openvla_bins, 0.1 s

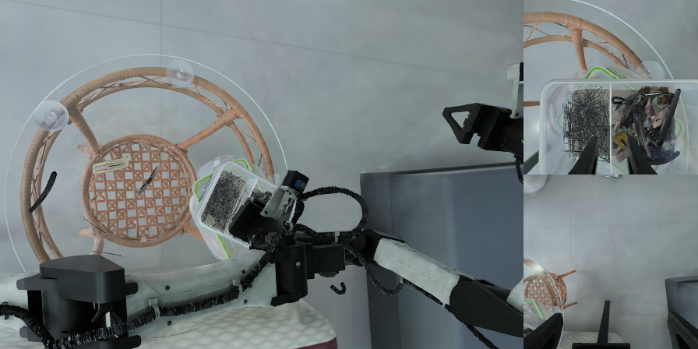R 369 -105 724, -39 -44 81, 90 3 44, 94. L -12 59 758, -18 -39 90, 81 47 36, 26. Camera 898, 44 -3 -90

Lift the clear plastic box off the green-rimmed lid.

128 128 128 128 128 128 255 128 128 128 129 128 128 71
